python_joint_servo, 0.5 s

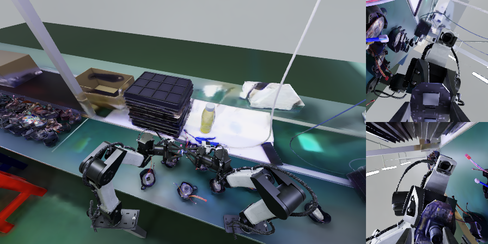R joints 33 89 24 61 -30 94, 284 -24 168, 45 89 -6, -12 -1 -99, 32. L joints -24 104 39 58 67 -110, 286 15 158, -2 -100 -4, 44 -5 90, 40. Camera -118 -3 831, 68 1 -73, 4 -100 2
right.servo_j([0.577, 1.553, 0.426, 1.057, -0.516, 1.638])
right.gripper.move(0.032)
left.servo_j([-0.414, 1.810, 0.682, 1.020, 1.170, -1.923])
left.gripper.move(0.040)

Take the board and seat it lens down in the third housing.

right.servo_j([0.478, 1.435, 0.456, 0.757, -0.671, 1.415])
left.servo_j([-0.352, 1.515, 0.877, -0.254, 1.050, -1.135])
left.gripper.move(0.030)
